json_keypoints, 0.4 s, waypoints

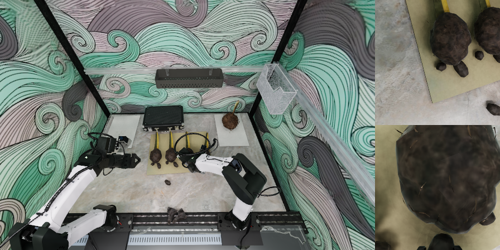R 286 -133 43, 48 -22 -85, -40 -91 1, 19. L 253 220 168, 46 -34 -82, -20 -94 28, 78. Camera -128 -67 880, 65 0 -76, -1 -100 -1
{"right": {"points": [228.2, -106.5, 144.8, 294.1, -115.1, 42.9, 278.1, -151.2, 43.3]}, "left": {"points": [197.9, 261.2, 266.2, 243.5, 173.9, 181.8, 263.1, 266.4, 154.2]}}

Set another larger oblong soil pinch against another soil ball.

{"right": {"points": [236.8, -108.8, 125.0, 301.4, -118.1, 22.9, 287.8, -149.6, 22.9]}, "left": {"points": [196.6, 259.7, 266.0, 243.1, 173.3, 180.9, 262.4, 267.0, 154.2]}}
